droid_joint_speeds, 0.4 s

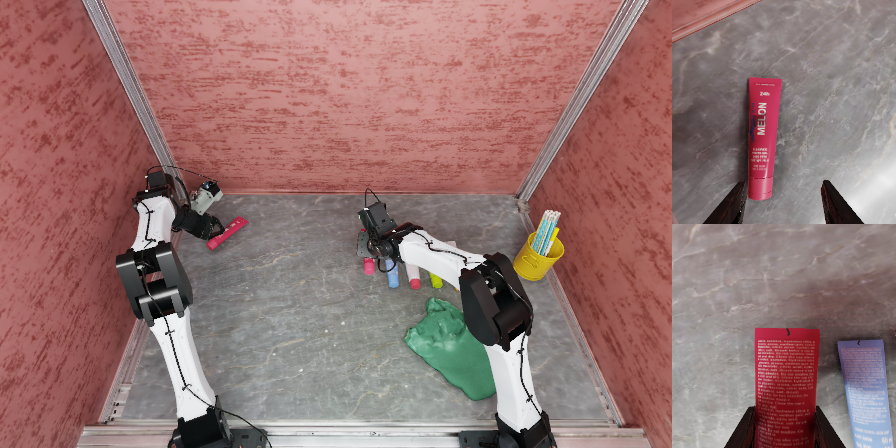R joints 31 126 98 -28 9 33, 482 -34 77, 55 15 -82, 0 -98 -18, 35. L joints 21 138 124 -58 28 46, 532 411 98, 42 -36 -83, -54 -84 9, 51. Camera -113 64 898, 64 0 -77, 0 -100 1

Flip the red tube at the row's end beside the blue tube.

[0.02, 0.07, 0.07, -0.07, 0.12, -0.05, 1.00, 0.00, 0.04, 0.00, 0.08, -0.09, 0.09, 0.46]
